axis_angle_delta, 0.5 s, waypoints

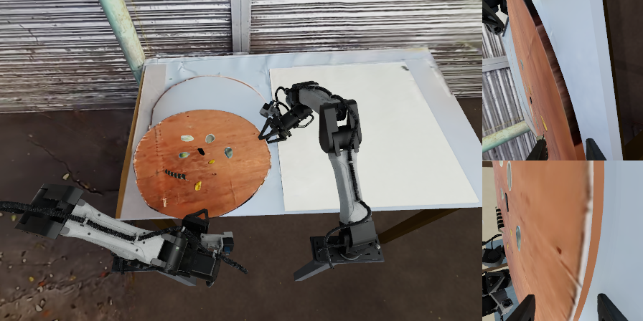R 393 -78 31, -36 80 -49, 19 -45 -87, 50. L 94 128 77, 79 -27 -55, -52 19 -83, 33. Camera -151 24 860, 48 -1 -88, -4 -100 0

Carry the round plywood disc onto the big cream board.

right position: -0.1 -0.1 -0.5; rotation: -0.79 -0.18 0.59 1.0; gripper: 0.8
left position: 0.0 0.0 0.0; rotation: -0.42 -0.19 0.89 0.6; gripper: 0.0
